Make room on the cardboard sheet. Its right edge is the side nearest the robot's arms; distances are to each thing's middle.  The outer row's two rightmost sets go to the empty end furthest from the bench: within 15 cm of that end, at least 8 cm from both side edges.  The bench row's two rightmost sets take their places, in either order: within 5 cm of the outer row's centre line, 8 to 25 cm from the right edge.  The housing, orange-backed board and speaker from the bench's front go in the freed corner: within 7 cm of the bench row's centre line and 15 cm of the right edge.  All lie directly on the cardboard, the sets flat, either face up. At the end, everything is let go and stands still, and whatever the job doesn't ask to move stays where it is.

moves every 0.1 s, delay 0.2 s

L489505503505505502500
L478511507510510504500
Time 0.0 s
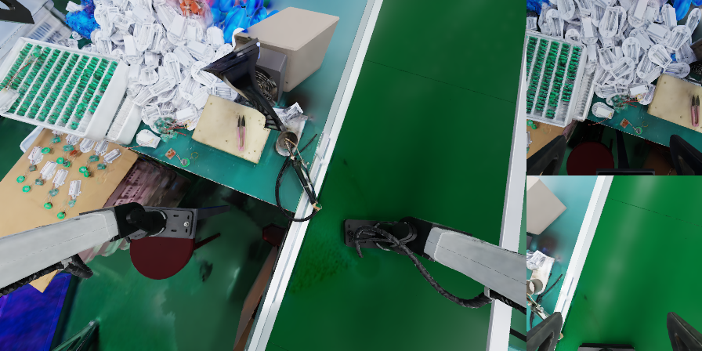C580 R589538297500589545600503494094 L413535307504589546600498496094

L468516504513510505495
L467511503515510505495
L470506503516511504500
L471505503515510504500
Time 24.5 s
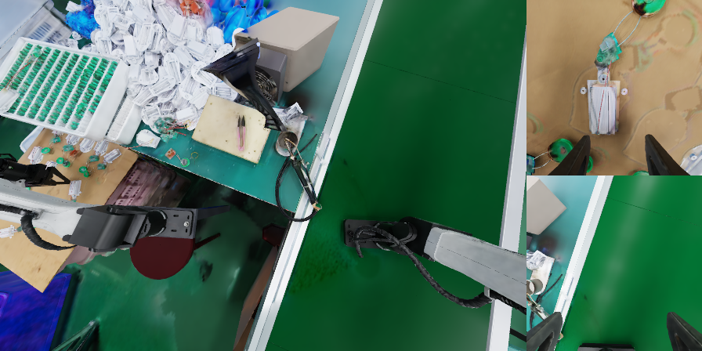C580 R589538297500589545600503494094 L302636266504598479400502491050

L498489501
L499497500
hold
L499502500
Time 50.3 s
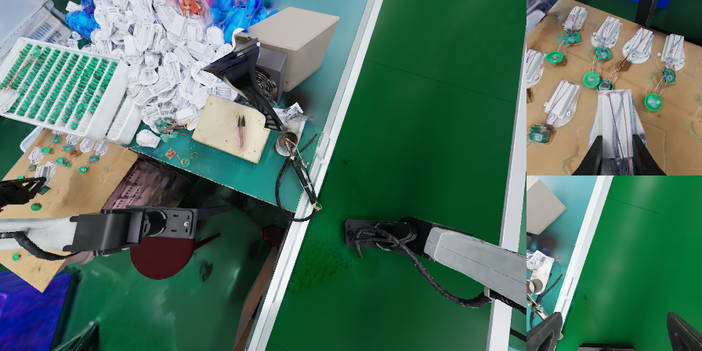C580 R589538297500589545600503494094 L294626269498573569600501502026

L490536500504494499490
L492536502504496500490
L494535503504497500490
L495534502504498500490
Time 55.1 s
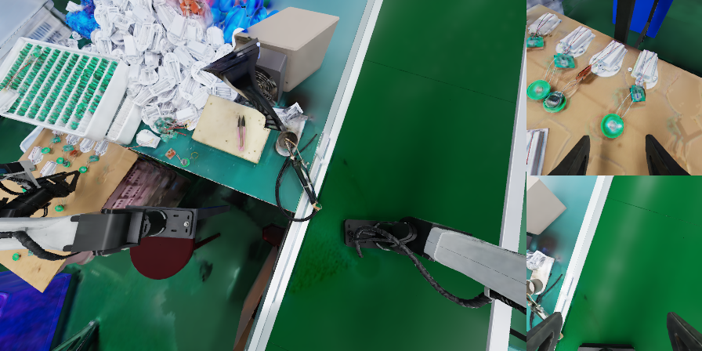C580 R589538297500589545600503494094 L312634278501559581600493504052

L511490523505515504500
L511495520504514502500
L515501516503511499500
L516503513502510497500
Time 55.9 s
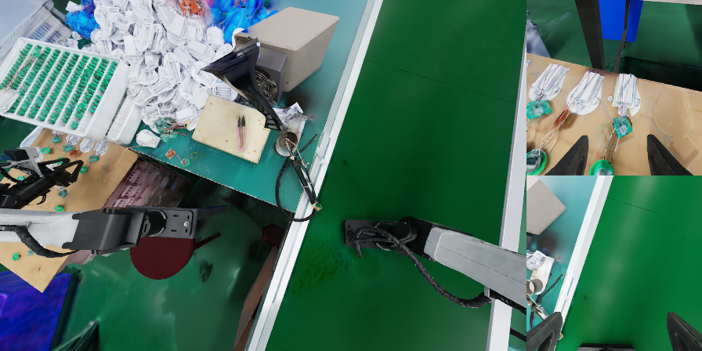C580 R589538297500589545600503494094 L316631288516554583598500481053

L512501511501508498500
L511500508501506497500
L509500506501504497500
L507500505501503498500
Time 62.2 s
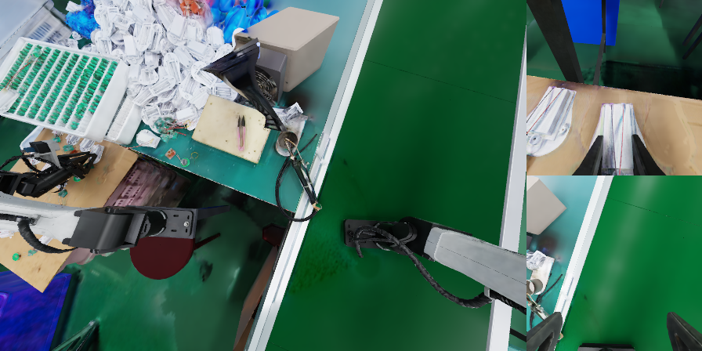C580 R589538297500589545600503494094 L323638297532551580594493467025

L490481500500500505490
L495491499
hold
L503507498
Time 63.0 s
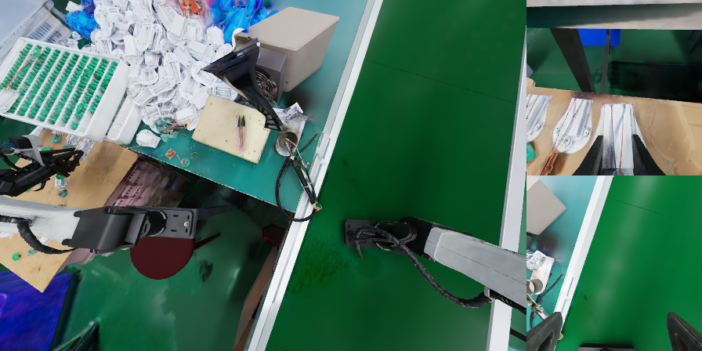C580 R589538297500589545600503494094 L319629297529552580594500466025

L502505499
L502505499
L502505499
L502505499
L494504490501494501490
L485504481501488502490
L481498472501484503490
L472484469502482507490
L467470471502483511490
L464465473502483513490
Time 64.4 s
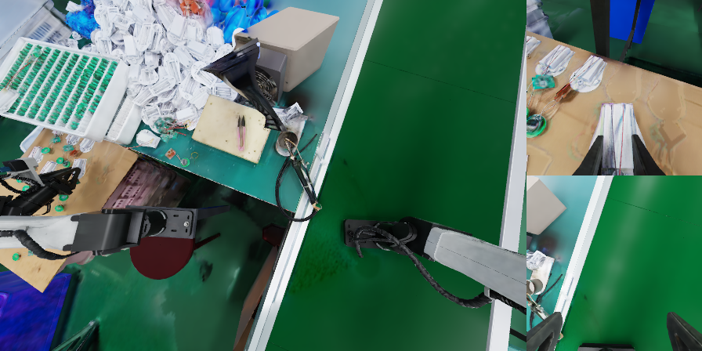C580 R589538297500589545600503494094 L316632279507553584600495495025

L477497471501485507490
L474497476501487509490
L473496481500490510490
L478499488500493509490
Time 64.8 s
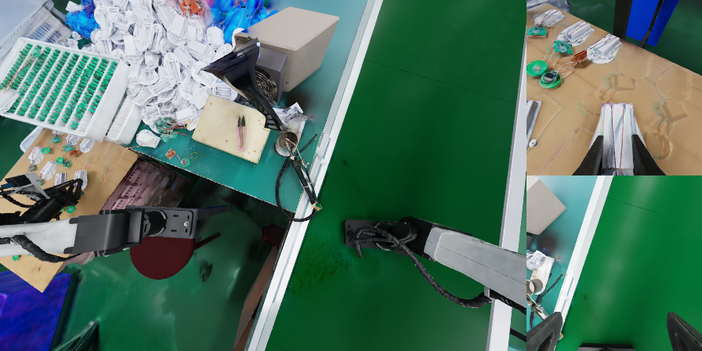C580 R589538297500589545600503494094 L315636268495553584599491512025

L483503494500496508490
L487506497500498507490
L490509498500499506490
L493512498500499504490
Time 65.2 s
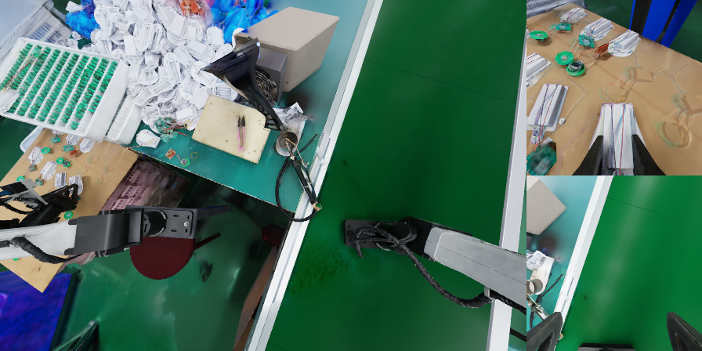C580 R589538297500589545600503494094 L311636264486553584598495519025

L494514497500499503490
L493513497500499504490
L491512497500499504490
L489508497500499505490
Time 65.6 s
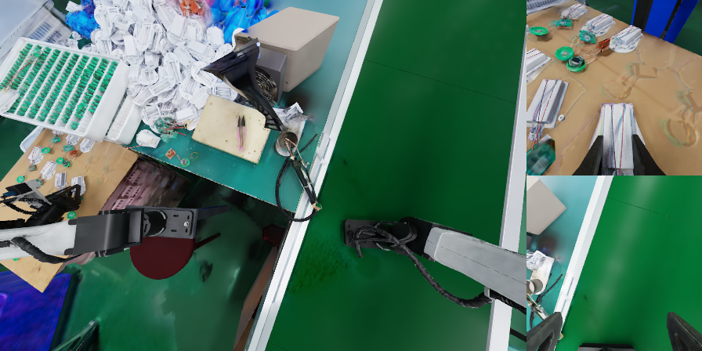C580 R589538297500589545600503494094 L311639263485553584598495520025

L489505498500499505490
L488502499500500506490
L488501499500500506490
L489501499500500505490
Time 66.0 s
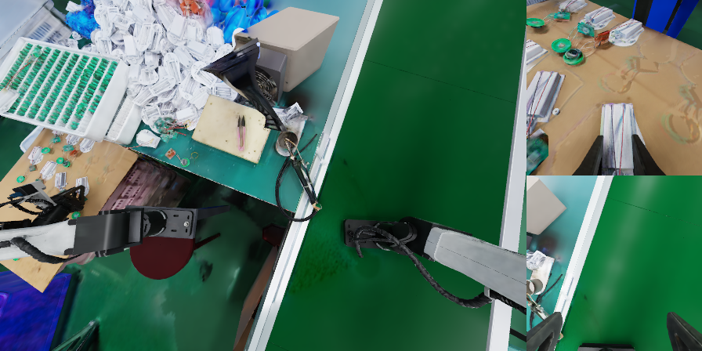C580 R589538297500589545600503494094 L312641263485553584598495521025

L490502499500500505490
L492501500500500504490
L495501500500500503490
L497499500
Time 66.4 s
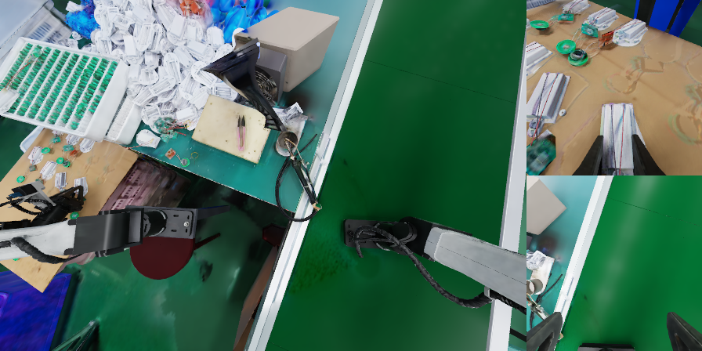C580 R589538297500589545600503494094 L310641263484553583598497521025

L498499500
hold
hold
hold
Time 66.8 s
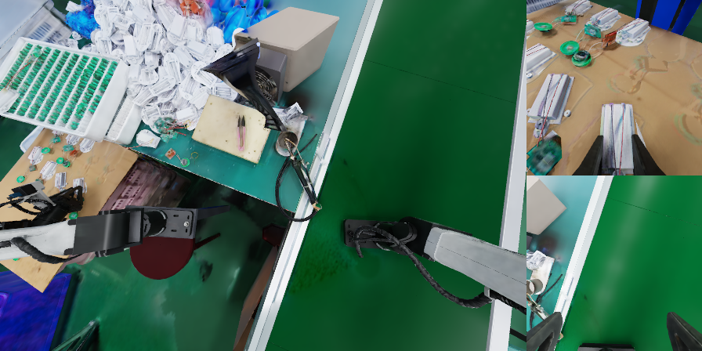C580 R589538297500589545600503494094 L309641263483553583598500521025

hold
L501500501500500500517
L501500501500500500517
L501500500500500500515
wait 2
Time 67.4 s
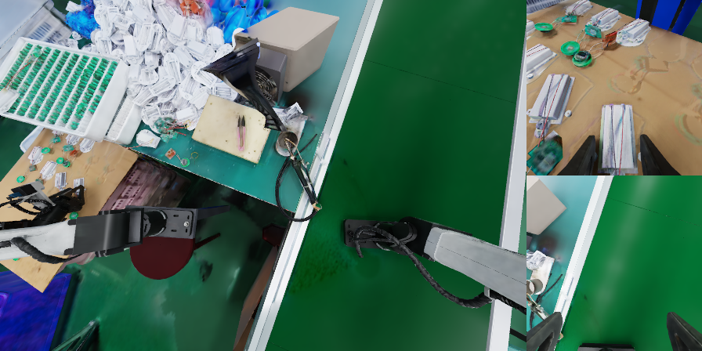C580 R589538297500589545600503494094 L309641263483553583598500521041

hold
L495477500500500503500
L490453499500500506500
L487430498498497508500
L484409497496494510500
L485424497497494508500
L495434498495490508500
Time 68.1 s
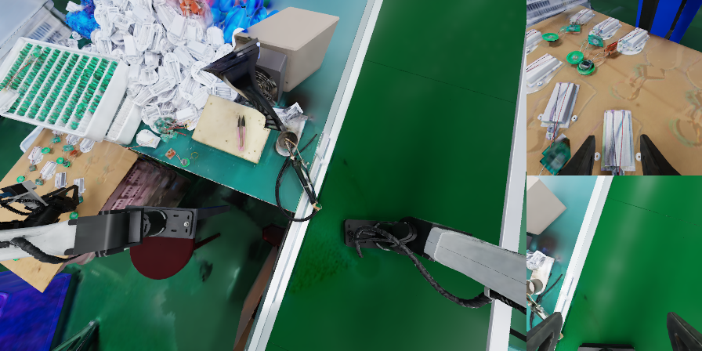C580 R589538297500589545600503494094 L308633262480552583598502522041

L510447500493486506500
L527460502492484501500
L525462503492484503500
L518467505493486504500
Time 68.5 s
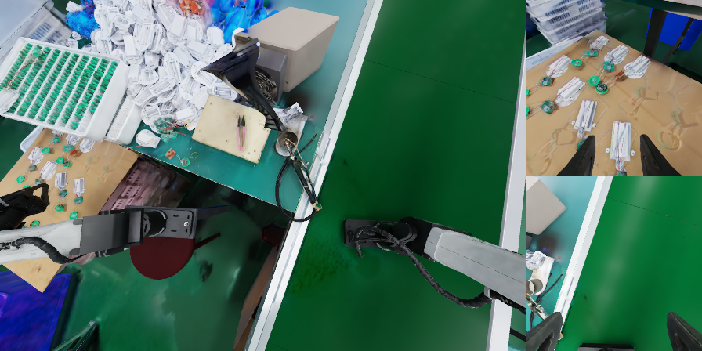C580 R589538297500589545600503494094 L311615261471554579595506531041

L523479507494489502500
L526486507494491500500
L530489508494493500500
L522488506495495501500
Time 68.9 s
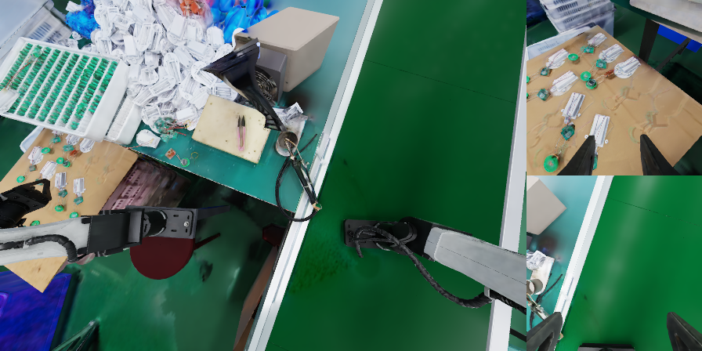C580 R589538297500589545600503494094 L322609263464560572591504542041

L522487507495495502500
L524487507495494502500
L529489508495495501500
L530489508494493500505
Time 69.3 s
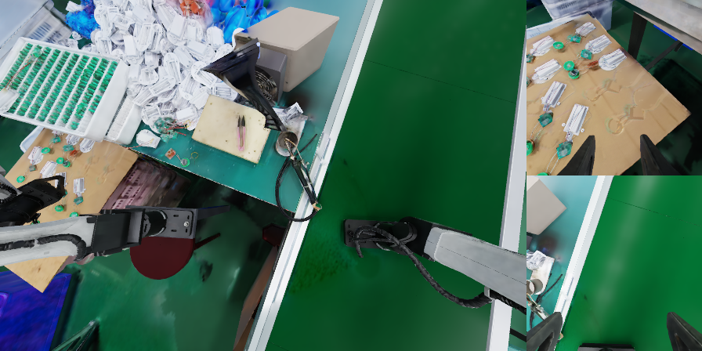C580 R589538297500589545600503494094 L334610266465564569589499545041

L530490506492490499505
L522491504493490500500
L522488504492489500500
L525487503492487499500
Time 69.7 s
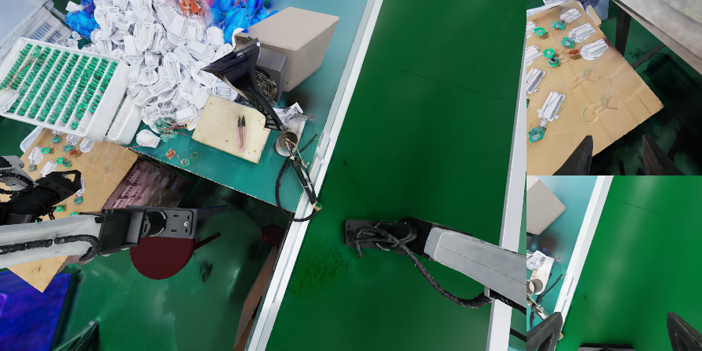C580 R589538297500589545600503494094 L347609270467569564587496549045

L520489502493489499500
L524489502493488498500
L527491502492485496500
L525493500492487497500
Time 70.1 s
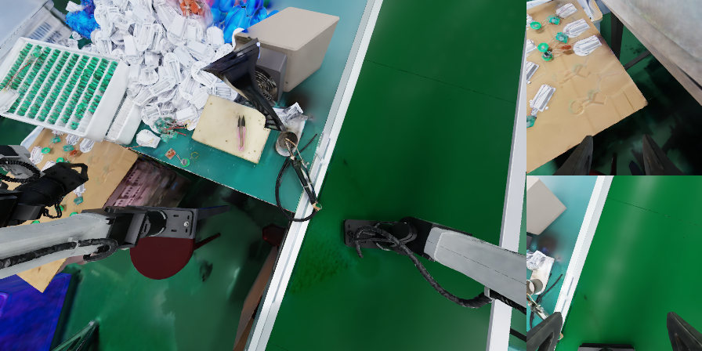C580 R589538297500589545600503494094 L355605273464573558583498555045

L527491501492486497500
L528493500491484496500
L535493503490483495500
L536493503490481495500
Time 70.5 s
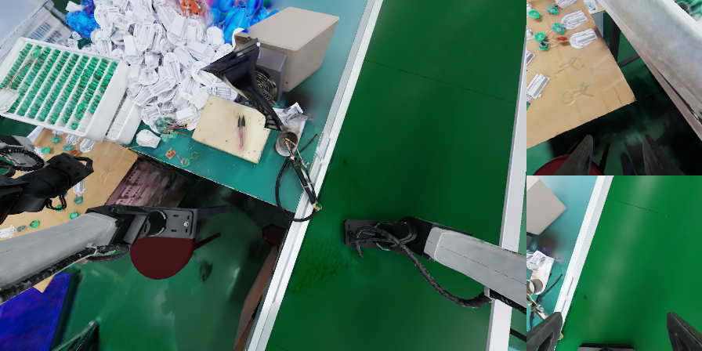C580 R589538297500589545600503494094 L364602277462577552579498561045

L533495500490478495500
L529493500490477496500
L524486504492476498500
L520481508494476500500
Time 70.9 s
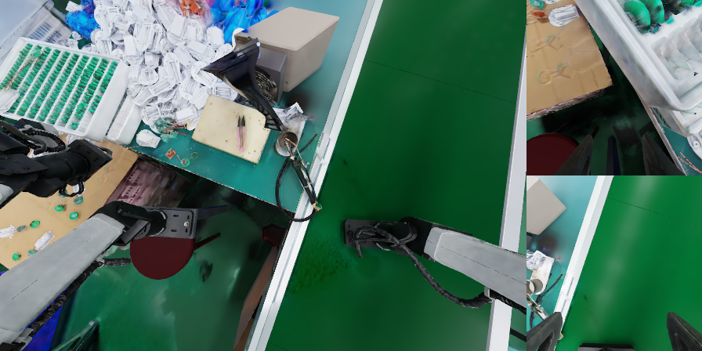C580 R589538297500589545600503494094 L379602282467585542574496567045

L520482511494475499500
L522487511493475499500
L511489504495479501500
L510489504497481502500
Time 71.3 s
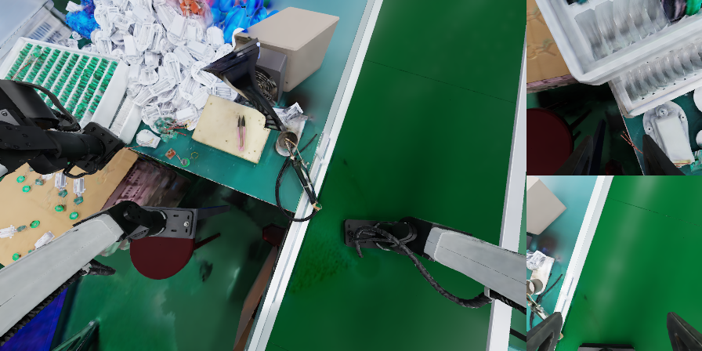C580 R589538297500589545600503494094 L391599288469590530565497576045

L508489504497482502500
L512488510497485502500
L508488509498488503500
L504488506499489504500
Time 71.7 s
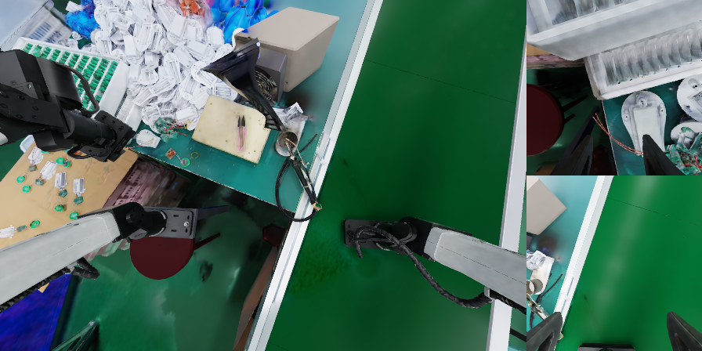C580 R589538297500589545600503494094 L398599292471594520553499585045

L502489503499490504500
L502490504499492504500
L501490504499493505500
L500490503499495505500
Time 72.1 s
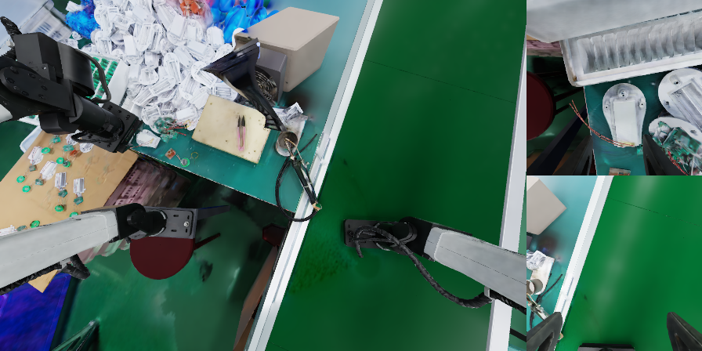C580 R589538297500589545600503494094 L403598295473595516546498589045

L500490503499495505500
L499490503499496505500
L500490504499496505500
L498490502499497505500
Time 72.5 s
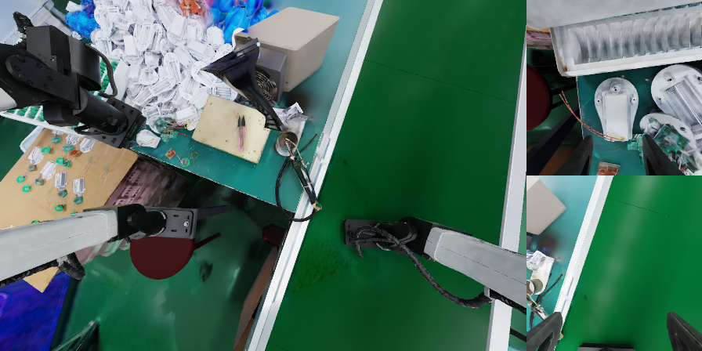C580 R589538297500589545600503494094 L405598297474595514541498591045

L496490500499498506500
L494491498500499506500
L494491498500500506500
L494491498500500506500
